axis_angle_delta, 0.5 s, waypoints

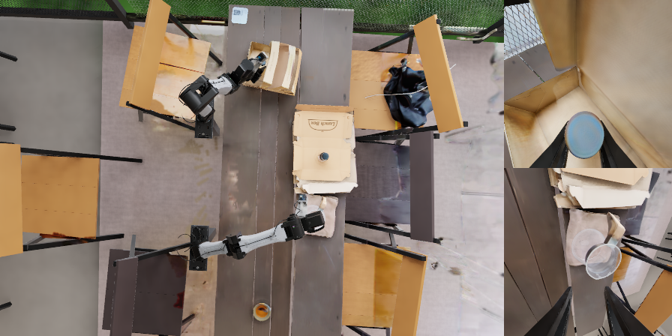R 469 -149 197, 29 1 -96, 96 1 29, 46. L 260 553 60, 60 54 -59, 67 -74 0, 37. Camera 228 8 1987, 0 3 -100, 100 4 0

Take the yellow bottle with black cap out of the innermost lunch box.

right position: 0.0 0.0 0.0; gripper: 4.6
left position: 0.2 0.1 13.4; rotation: 0.18 -0.97 -0.15 0.9; gripper: 2.6
